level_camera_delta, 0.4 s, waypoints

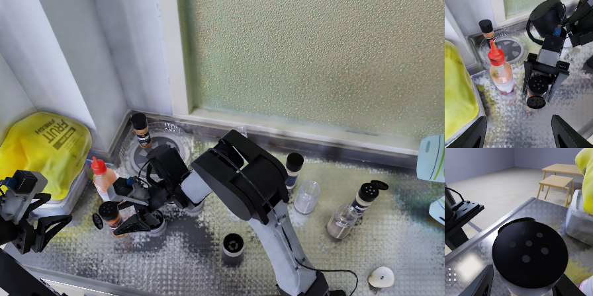R -251 745 346, -87 26 -42, -43 3 90, 61. L -335 625 313, 55 54 64, 76 0 -65, 71. Camera 805, 0 80 60, 100 0 0

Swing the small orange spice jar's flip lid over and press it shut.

R498498502501500501497 L500500500500500500499
